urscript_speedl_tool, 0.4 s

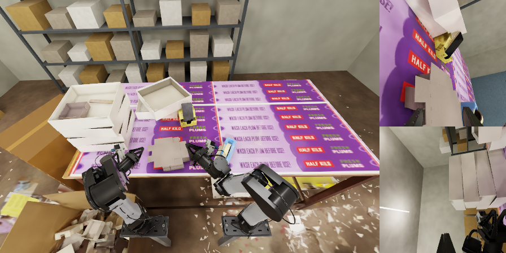R -22 625 418, -70 -19 69, -25 97 1, 0. L -283 744 464, 49 18 85, 41 -91 -4, 43. Camera 860, -2 76 65, 100 2 0

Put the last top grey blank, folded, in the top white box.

speedl(in_tool([0.000, 0.000, 0.000, 0.00, 0.00, 0.00]), a=5) # right
rq_move(255) # right
speedl(in_tool([-0.018, -0.023, 0.003, -0.03, -0.01, -0.04]), a=5) # left
rq_move(134) # left
